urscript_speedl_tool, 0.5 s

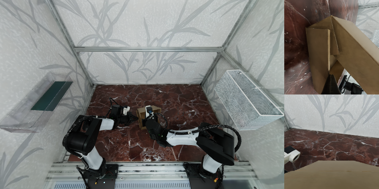R 33 649 379, -22 22 95, 97 -1 23, 0. L -39 738 372, 83 47 29, 45 -88 12, 0. Camera 798, 0 77 64, 100 0 0

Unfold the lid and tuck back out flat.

speedl(in_tool([0.055, 0.016, 0.109, 0.00, 0.00, 0.01]), a=5) # right
rq_move(255) # right
speedl(in_tool([0.000, 0.000, 0.000, 0.00, 0.00, 0.00]), a=5) # left
rq_move(255) # left
